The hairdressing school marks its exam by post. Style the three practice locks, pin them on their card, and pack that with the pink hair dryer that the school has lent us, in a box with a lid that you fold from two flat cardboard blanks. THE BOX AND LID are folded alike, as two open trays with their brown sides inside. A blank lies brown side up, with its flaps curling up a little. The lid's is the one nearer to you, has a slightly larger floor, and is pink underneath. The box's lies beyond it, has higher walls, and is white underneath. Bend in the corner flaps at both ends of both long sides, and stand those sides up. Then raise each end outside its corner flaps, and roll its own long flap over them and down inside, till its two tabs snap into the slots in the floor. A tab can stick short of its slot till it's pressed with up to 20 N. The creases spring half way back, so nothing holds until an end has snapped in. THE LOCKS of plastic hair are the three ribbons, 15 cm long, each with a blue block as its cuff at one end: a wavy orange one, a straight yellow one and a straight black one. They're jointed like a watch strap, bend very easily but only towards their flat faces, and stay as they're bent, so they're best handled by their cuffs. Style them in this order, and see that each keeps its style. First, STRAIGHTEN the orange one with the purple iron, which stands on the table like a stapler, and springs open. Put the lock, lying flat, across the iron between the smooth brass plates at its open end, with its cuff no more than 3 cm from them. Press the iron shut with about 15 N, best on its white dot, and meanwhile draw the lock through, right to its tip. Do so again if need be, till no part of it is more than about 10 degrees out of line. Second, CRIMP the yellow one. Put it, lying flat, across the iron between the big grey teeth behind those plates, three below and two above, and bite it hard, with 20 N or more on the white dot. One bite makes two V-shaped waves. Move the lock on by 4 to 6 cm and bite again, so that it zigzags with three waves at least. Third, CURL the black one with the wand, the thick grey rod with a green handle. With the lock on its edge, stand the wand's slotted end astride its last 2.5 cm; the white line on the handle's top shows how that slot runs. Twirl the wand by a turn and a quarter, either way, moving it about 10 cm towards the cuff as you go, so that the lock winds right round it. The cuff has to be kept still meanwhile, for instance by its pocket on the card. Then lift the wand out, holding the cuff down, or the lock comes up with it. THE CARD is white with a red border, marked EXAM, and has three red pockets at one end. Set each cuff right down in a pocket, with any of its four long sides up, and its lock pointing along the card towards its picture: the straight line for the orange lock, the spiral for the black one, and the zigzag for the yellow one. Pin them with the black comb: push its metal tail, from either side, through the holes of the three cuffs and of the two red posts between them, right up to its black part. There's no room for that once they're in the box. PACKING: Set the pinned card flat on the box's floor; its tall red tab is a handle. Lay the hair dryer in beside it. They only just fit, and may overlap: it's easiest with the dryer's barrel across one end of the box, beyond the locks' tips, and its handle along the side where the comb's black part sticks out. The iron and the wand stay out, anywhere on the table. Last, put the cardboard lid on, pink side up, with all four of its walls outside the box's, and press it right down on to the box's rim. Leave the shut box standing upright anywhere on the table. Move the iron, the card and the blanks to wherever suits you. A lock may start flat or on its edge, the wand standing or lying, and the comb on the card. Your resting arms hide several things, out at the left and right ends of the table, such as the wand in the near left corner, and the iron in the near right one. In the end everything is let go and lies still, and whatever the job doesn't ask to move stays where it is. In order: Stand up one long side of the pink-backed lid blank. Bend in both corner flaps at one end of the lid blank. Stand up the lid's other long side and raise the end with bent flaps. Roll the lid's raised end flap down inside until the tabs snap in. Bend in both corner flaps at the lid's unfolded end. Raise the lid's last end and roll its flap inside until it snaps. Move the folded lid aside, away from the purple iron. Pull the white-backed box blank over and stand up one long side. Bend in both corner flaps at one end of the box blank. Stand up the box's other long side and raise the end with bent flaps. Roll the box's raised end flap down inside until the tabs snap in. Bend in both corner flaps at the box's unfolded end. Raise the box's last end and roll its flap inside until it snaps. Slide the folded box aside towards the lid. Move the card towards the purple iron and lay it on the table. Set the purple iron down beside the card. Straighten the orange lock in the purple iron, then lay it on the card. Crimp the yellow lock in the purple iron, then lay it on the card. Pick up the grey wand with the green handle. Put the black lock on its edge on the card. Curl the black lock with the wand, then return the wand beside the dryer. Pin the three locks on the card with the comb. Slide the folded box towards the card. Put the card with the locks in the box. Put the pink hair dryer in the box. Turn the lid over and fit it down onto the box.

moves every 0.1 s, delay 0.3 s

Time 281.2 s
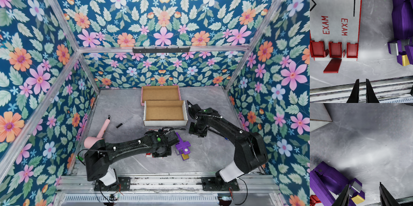C552 R561708343499600499592501461044 L511703314519597512598481503006

R520494508504519503500 L548483505498490481500
R519494508504518503500 L546484504498491482500
R519493509504519503500 L548483505497491481500
R519493509505520503500 L550482505497490481500
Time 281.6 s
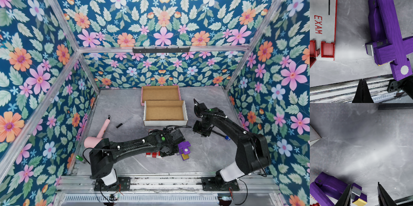C552 R568708345497600500583503444041 L524700316532594513594467512000

R518494508504518503500 L548481505497491481500
R522494508504521503500 L535485504498494486500
R525493510504523503500 L522489503499496490500
R529493510504526503500 L513492502500498493500
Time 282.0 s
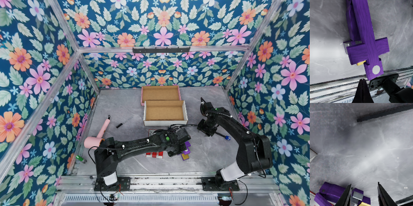C552 R576708347495600501569505428041 L538696317545588514586453522000

R530493511504527503500 L510494502500499495500
R529494511504527503500 L509495501500499495500
R529494512503527503500 L508495501500500496500
R529494513503527503500 L508495501501500496500
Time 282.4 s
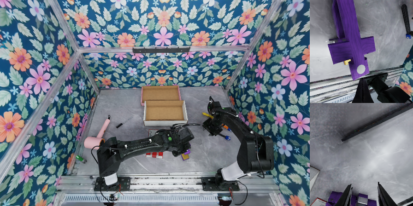C552 R584708348493600503551506414041 L540695317548587514583450524000

R530494515503528503500 L508496501501500496500
R530494516503528504500 L508496501501500496500
R530493517503528504500 L507496501501500496500
R531493517503527504500 L507496501501500496500
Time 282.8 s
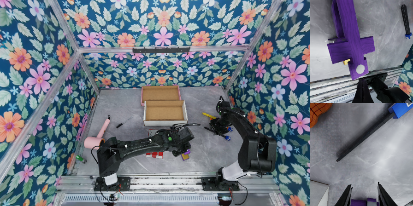C552 R593708349491600505525507403041 L540695317548587514583450525000

R531493517502527503500 L507496501501500496500
R531494516502527503500 L507496501500500497500
R531494515501528503500 L506496501500500497500
R531494513501528504500 L506496501500500497500
